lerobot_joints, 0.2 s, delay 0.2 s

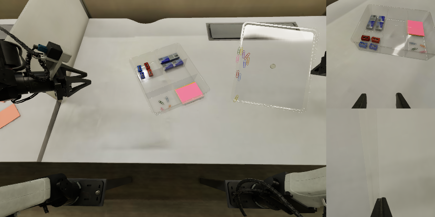R joints -32 106 93 -57 -10 -20, 381 -509 152, 39 -3 -92, -17 -98 -4, 1. L joints 16 84 58 -37 56 57, 340 261 171, 46 -73 -51, -83 -55 3, 33. Camera 64 -2 552, 41 2 -91, 1 -100 -2
{"right_j1.pos": -31.7, "right_j2.pos": 105.7, "right_j3.pos": 93.1, "right_j4.pos": -56.7, "right_j5.pos": -10.4, "right_j6.pos": -19.6, "right_grip.pos": 1, "left_j1.pos": 15.9, "left_j2.pos": 84.4, "left_j3.pos": 57.8, "left_j4.pos": -37.2, "left_j5.pos": 55.5, "left_j6.pos": 56.9, "left_grip.pos": 36}

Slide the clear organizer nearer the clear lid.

{"right_j1.pos": -32.7, "right_j2.pos": 104.8, "right_j3.pos": 89.7, "right_j4.pos": -52.1, "right_j5.pos": -15.3, "right_j6.pos": -19.8, "right_grip.pos": 0, "left_j1.pos": 31.7, "left_j2.pos": 84.3, "left_j3.pos": 60.5, "left_j4.pos": -60.1, "left_j5.pos": 61.7, "left_j6.pos": 80.6, "left_grip.pos": 37}
